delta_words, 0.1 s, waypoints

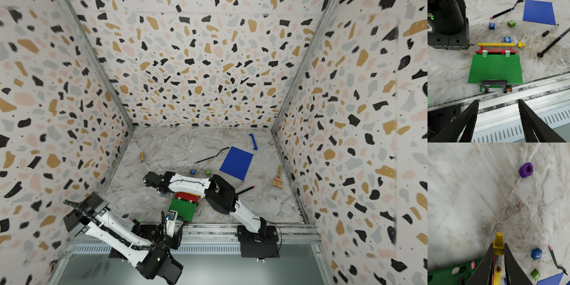R -222 825 349, -16 92 36, 15 -33 93, 17. L -146 766 149, 18 67 71, 97 -2 -23, 63. Camera 872, 3 76 64, 100 -4 0

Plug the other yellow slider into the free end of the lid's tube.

R down 2 tipaway 0 close 17 L left 7 up 6 away 6 tipaway 2 tipleft 1 open 1
